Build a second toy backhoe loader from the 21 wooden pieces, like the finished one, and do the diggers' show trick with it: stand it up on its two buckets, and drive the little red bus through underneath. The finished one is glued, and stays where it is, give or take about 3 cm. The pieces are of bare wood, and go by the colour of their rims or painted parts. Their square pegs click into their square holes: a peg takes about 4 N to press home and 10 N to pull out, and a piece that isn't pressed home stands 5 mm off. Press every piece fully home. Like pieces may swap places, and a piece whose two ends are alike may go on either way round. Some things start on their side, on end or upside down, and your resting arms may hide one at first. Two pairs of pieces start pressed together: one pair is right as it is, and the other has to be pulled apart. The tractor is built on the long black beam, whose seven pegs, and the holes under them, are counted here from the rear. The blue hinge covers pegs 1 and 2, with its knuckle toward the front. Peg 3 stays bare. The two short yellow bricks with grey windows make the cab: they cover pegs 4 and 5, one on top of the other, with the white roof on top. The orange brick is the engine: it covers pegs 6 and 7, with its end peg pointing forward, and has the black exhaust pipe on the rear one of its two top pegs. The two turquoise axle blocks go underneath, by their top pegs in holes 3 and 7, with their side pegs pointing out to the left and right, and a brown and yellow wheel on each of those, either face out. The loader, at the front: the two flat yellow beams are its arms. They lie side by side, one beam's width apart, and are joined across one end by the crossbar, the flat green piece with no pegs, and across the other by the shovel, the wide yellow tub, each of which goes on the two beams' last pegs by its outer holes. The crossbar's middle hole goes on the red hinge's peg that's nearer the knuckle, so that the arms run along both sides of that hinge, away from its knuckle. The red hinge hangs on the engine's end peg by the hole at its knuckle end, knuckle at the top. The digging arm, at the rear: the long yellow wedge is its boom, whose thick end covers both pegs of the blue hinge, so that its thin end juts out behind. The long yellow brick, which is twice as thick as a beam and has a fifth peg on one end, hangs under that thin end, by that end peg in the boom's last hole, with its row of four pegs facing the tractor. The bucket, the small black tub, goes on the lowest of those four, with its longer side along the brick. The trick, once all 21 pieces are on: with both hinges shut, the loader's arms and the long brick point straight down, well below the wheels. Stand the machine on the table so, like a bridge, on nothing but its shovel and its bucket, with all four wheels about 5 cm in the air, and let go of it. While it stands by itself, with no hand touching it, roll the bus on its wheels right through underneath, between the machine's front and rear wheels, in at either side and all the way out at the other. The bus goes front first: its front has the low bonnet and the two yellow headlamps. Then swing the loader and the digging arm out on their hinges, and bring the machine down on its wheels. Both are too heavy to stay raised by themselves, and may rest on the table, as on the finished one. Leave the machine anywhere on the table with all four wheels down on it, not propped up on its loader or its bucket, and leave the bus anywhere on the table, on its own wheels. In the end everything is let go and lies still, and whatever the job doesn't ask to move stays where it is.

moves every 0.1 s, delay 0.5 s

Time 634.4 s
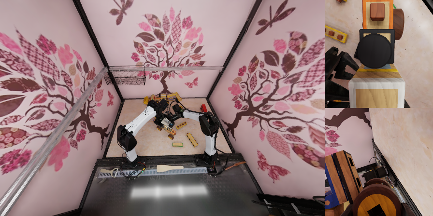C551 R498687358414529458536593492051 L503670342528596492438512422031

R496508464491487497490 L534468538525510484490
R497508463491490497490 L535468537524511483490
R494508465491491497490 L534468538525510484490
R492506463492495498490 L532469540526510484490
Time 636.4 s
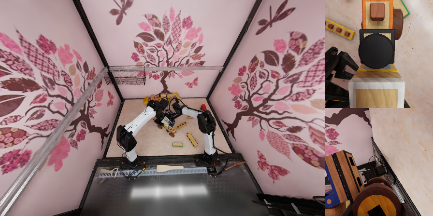C551 R499686361416530455536593495051 L504669345530595497441517421031

R503499501502501497490
R503498501502501498490
R503497501502501498490 L501498500
R503497501502501498490 L501498500
R502497501502501498514 L501498500
R502497500502501498512 L501498499
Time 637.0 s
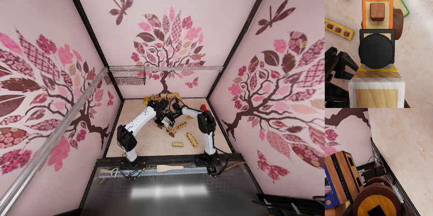C551 R500687361416531455537593494051 L504670345530595497440516422031

R502497500502501498511 L501498499
R503497501502501498500 L497498495
R503499501502501498500 L495498493
R503499501502501498500 L495498493
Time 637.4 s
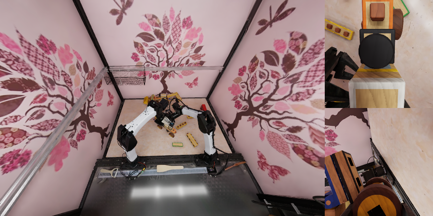C551 R500687361416531456537593494051 L504670345530595497440516422031

R503499501502501498500 L495498493
R503499501502501498500 L495498493
R503499501502501497500 L495498492
R503499501502501498500 L495498492
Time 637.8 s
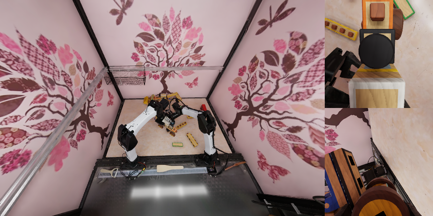C551 R499686361416531455537593495062 L505670347532595498440519422031

R509494505502501498500 L495498492
R515490509502501498500 L495498492497500501490
R524483515502501498500 L494498492497500501490
R531479521503501498500 L493499491496499502490
R536485528509501494500 L491502487494499503490
R539496533515501489500 L487507481491499505490
R540512540524502480500 L487508475489500506490
R542525546529503472500 L487508475489500506490
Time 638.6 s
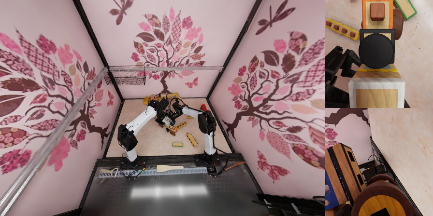C551 R502684361417532455539592494062 L507669348534594501440522423031

R545536550529505465500 L488508479491500506490
R548538555530507462500 L489507481492500506490
R554539561530510462500 L489507481492500505490
R558542565529512462500 L489507482493500505490
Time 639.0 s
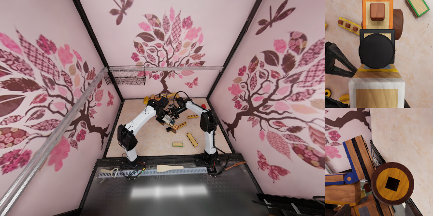C551 R511674372417541463541591508062 L507668351536593504441526423031

R562539569529514463500 L490506482493500505490
R563535572530515464500 L489507482493500505490
R566532572530517465500 L489507482493500505490
R569531571530519466500 L489507482493500505490
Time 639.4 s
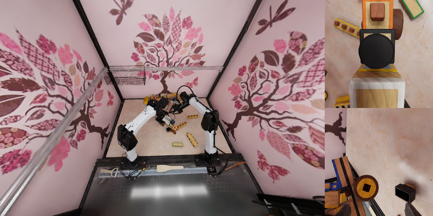C551 R521678385430570484564571531062 L507668350535594502441524423031

R569533565527519468500 L489507482493499505490
R567528563527519470500 L490507482493500505490
R551527552522515478500 L490505483493500505490
R538531542516511484500 L491503485494499504490
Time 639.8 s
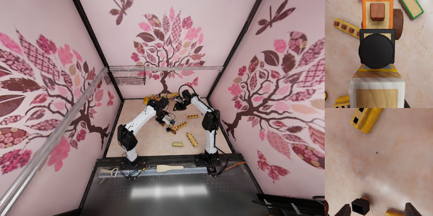C551 R533685399450586508582544538062 L507668350535594502441524423031

R526529531511508490500 L491503486495499504490
R521529525507507492500 L492503486495499504490
R519526518504506493500 L492503487495499504490
R518521515503506494500 L492502487495499504490
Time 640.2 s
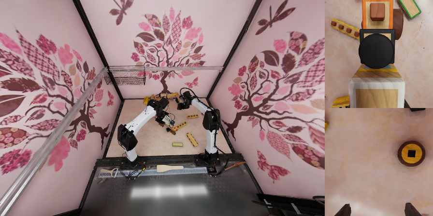C551 R549695413476591532593513533062 L506669349534594501440522423031

R518517512502506494500 L491502487495499504490
R518516511502506494500 L491502487495499504490
R518516510501506494500 L492502488495499504490
R518516509501505494500 L492502488495499504490
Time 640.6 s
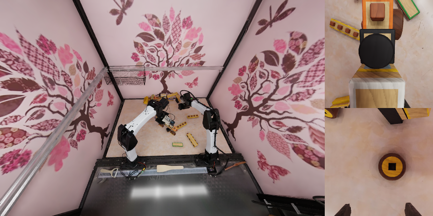C551 R552701420482589542595505530062 L506669349534594500440522423031

R518516509501505494500 L492502488495499503490
R518516509501505494500 L492502488495499503490
R518517509501506494500 L492502488496499503490
R518517508500506495500 L492502488495499503490
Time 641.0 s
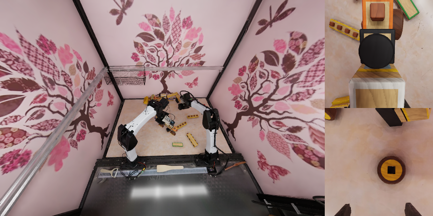C551 R552701421482588543595504531062 L506669349534594500440522423031

R518517508500506495500 L492502488495499503490
R518516508500506495500 L492502488496499503490
R518516508500506494500 L492502488496499503490
R518516508500506494500 L492502488496499503490
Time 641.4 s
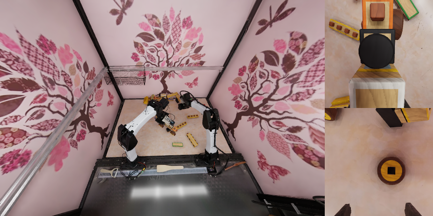C551 R552701421482588544595504531062 L506669348534594500440521423031

R500500500500500500500 L492502488496499503490
L492502488495499503490
R502501501 L492501489496499503490
R507500503501502498500 L494500491497499502490
R508500504501503497500 L495499492498499502490
R511501506502504496500 L495499493
R514503508502505495500 L495499493
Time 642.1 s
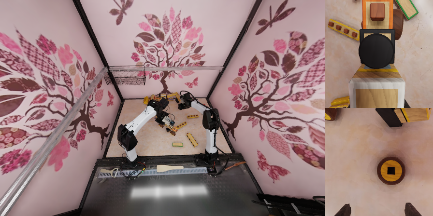C551 R552701420481588543595505532062 L506670348533594499440521423031

R515503509503505495500 L495499494
R517504509503506494500 L495499494
R518505510503506494500 L495499494
R518506510503507493500 L495499494
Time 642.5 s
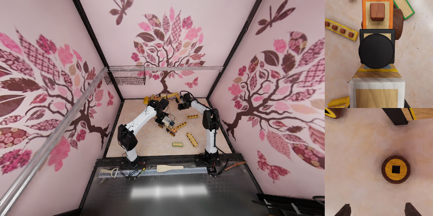C551 R551701420479588542594507533062 L505670347532595498440519423031

R517506510503506494500 L495499494
R516506509503506494500 L495498494
R516506509503506495500 L496498496
R515506509503505495500 L497497497
R514506509502505495500 L498498499
R514505509502505495500 L498498499
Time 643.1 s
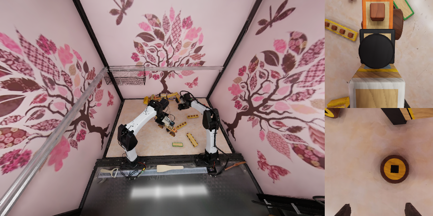C551 R551701420480589542594506532062 L505670347532595497440518422031

R514505509503505495500 L498498499
R514505509503505495500 L498498499
R514505509503505495500 L498498499
R514505509502505495500 L498498500
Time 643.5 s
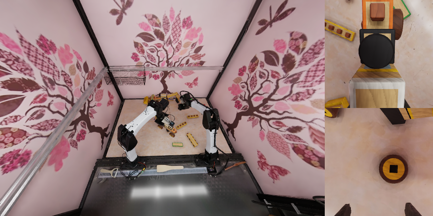C551 R552701420481589542595506532062 L504670346531595496440516422031

R514505509502505495500 L499498500
R513505508502505495500
R512505508502505496500
R512505508502504496500
R511505507502504497500
R511505507501504497500
R511505507501504497500
R511506506501504496500
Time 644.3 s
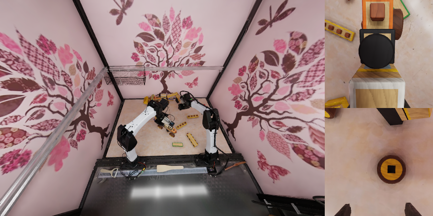C551 R552701420482588543595504531062 L504670345531595496440516422031

R511506506501504496500
R512506506501504496500
R511506506501504497500
R511506506501504497500
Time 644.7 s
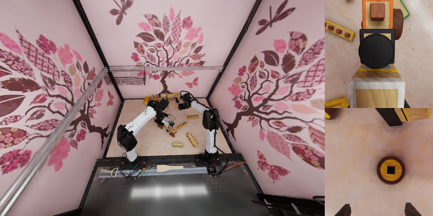C551 R552701421482588544595504531062 L504670345531595496440516422031

R511506506501504497500
R511506506501504496500
R511506506501504496500
R510506506501504497500
R509506505501503498500
R508506505501503498500
R509506504500503498500
R508506504500503498500
R508506504500503498500
R508506504500503498500
R508506504500503498500
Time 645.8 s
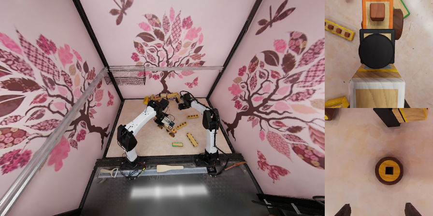C551 R553701421483588544595503531062 L504670345531595496440516422031

R508506504500503498500
R507506503500503498500
R505506503
R502505501
R501505501
R500504501
R500504500
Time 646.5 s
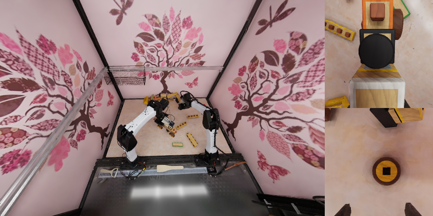C551 R554701422484588545596502529062 L504670345531595497440517422031

R500505500
R500504501
R500505500
R500505500
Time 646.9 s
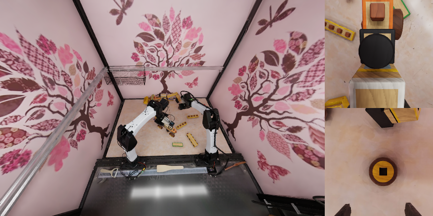C551 R555701422486588546596501529062 L504670345531595497440517422031

R500505500
R500505500
R500504500
R500504500
R500503500
hold
R501503500
R501505501499501499500
R503505501
R504505502500502498500
R505503503
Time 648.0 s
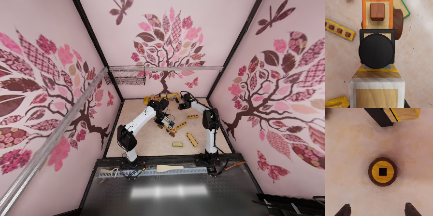C551 R555702422486588545596501528062 L504670345531595497440517422031

R505501503501502498500
R504501502
R503502501
R502501501
hold
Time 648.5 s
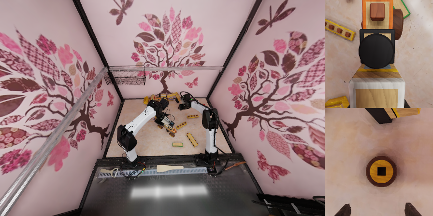C551 R556704422488589545596500527062 L504670345531595497440517422031

hold
R502501501
R502501501
R502501501
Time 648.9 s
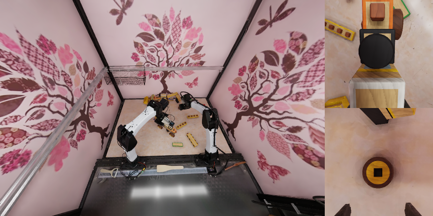C551 R556705423489589545597498526062 L504670345531595497440517422031

hold
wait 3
R497505503500500500526
R493508506500499500526
R492515514500499500514
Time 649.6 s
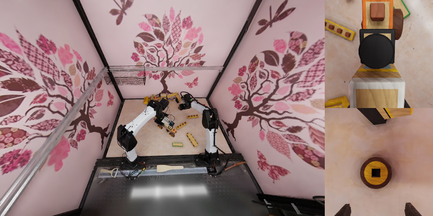C551 R557705423489588545597498526062 L504670345531595497440517422031

R491516521
R491513524
R491510522503499500500
R492504517503499500500
R493499514504499501500
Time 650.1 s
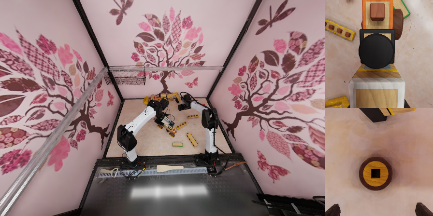C551 R557709424490590543597498526088 L504670345531595497440517422031

R494496511503499501500
R494497509503499501500
R494496508
R495497505
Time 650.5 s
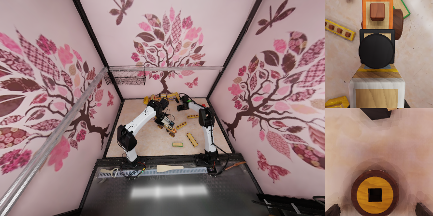C551 R556717429490590543597498526088 L504670345531595497440517422031

R495497503
R495497503
R495497503
R495497502
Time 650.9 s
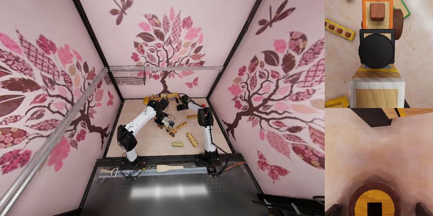C551 R555718431490589545597498525088 L504670345531595497440517422031

R495497502
R495497502
R495497502
R496497502
R495497502
R495497502
R495497502
R496497502
R495497502
R496497502
R496497502
R497497502
R497497502
R497497502
R497497502
R498497502
R498497501
R498497501
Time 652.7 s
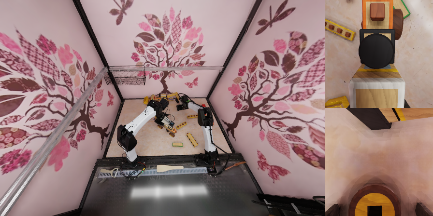C551 R555718432490589545597498525088 L504670345531595497440517422031

R498497501
R498497501
R498497501
R497497501
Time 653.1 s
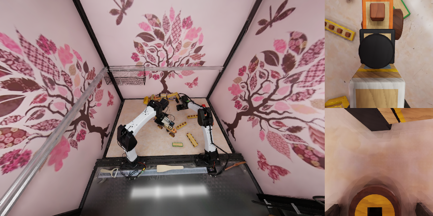C551 R555718432490589545597498525088 L504670345531595497440517422031

R498497501
R499497500
R499498499
R499498499
R499498499
R499498499
R499498499
R499498499
R499498499
R500498499
R500498499
R500498500
R500498500500500499460
R500498500500500499460
R499497500500500500460
R499497500500500500460
R499497501500500500460
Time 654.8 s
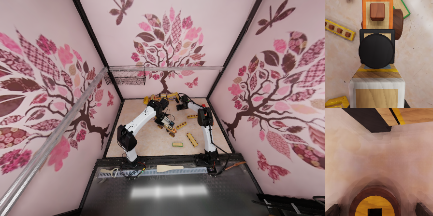C551 R555717433490588545597498525088 L504670345531595497440517422031

R499497501501500500460
R499498501
hold
hold
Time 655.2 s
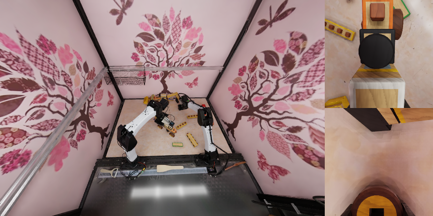C551 R555718432490589545597498525051 L504670345531595497440517422031

R499498501
R499498501
R499498501
hold
hold
R499498501
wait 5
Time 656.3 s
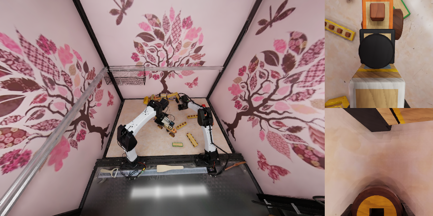C551 R555717432490589545597498525051 L504670345531595497440517422031

hold
hold
R500489499
R500478499
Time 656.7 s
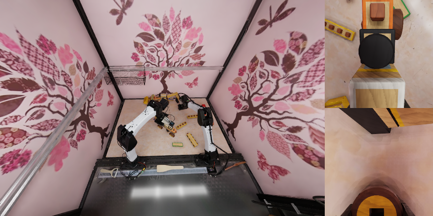C551 R555717433490588546597498526051 L504670345531595497440517422031

R500464498
R499448499
R495440490497498503490
R491437480494496506490
R486449457485493511490
R480463438477491515490
R478474425472491518490
R478477420469492520490
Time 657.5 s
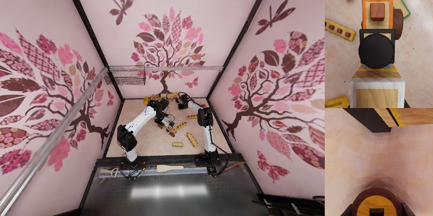C551 R554711432490589544597498526051 L504670345531595497440517422031

R477477417468493522490
R477480413467494523490
R477481412466496524490
R477481412465497525490
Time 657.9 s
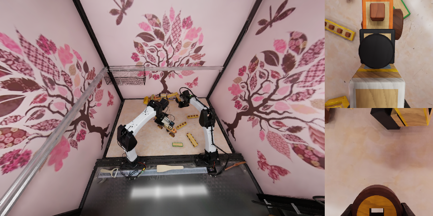C551 R551700423481593532595509530051 L504670345531595497440517422031

R477477415465500526490
R477475417465501527490
R477472421466503529490
R478470425468505532490
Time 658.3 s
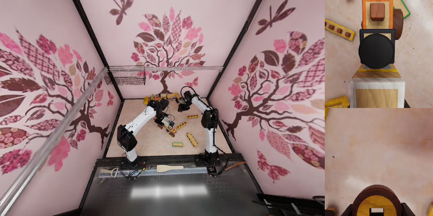C551 R546696402464593505589533531051 L504670345531595497440517422031

R481470439472506529490
R483471452475507525490
R485473469480506519490
R488478475481505514490
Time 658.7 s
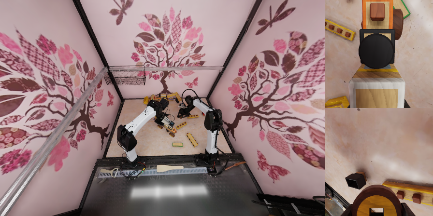C551 R540694376444579475578560516051 L504670345531595497440517422031

R492480481483505510490
R494482482484504508490
R495484484486504506490
R495485485487503506490
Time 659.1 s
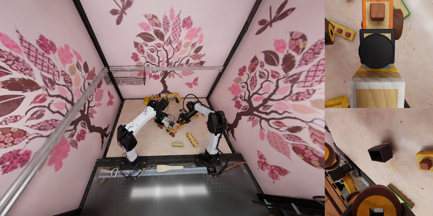C551 R536691361430561463566575500051 L504670345531595497440517422031

R495486485488503505490
R495486485488503505490
R495487485489502505490
R495488486490502505490
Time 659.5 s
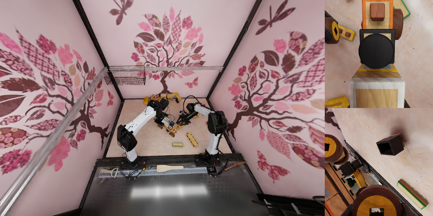C551 R535690358425554461561579491051 L504670345531595497440517422031

R496487488491502505490
R497487490491502504490
R497486492492502505490
R497486492493502504490
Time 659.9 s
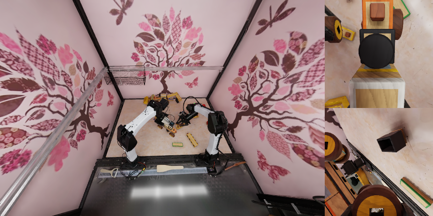C551 R534690356425551459560579487051 L504670345531595497440517422031

R497486492493502504490
R497486492493502504490
R497486492493502504490
R497486492493502504490
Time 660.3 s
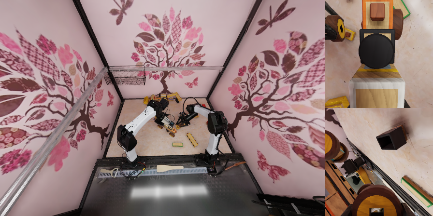C551 R534691355424550458560578486051 L504670345531595497440517422031

R498488492493502504490
R498489492493502503490
R498490492493502503490
R499490493493501503490
R499491493494501503490
R499491493494501503490
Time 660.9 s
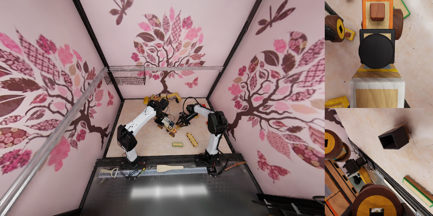C551 R534690355424549458559579485051 L504670345531595497440517422031

R499491494495501503490
R499491494495501503490
R499491494495501503490
R499491494495501503490
